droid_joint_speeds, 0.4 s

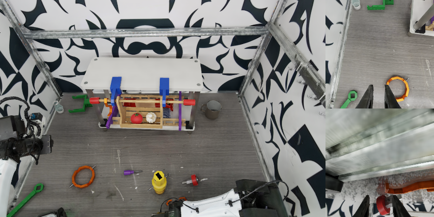R joints 89 78 33 -59 27 -64, 76 -180 30, 44 -22 -87, 40 92 -3, 35. L joints 16 60 64 -58 7 11, 268 366 223, 57 6 -82, 9 -100 -1, 18. Camera -110 -83 889, 63 0 -77, -1 -100 -1

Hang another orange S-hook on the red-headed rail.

[-0.07, 0.04, -0.09, 0.16, 0.01, -0.09, 0.63, 0.00, 0.00, 0.00, 0.00, 0.00, 0.00, 0.81]
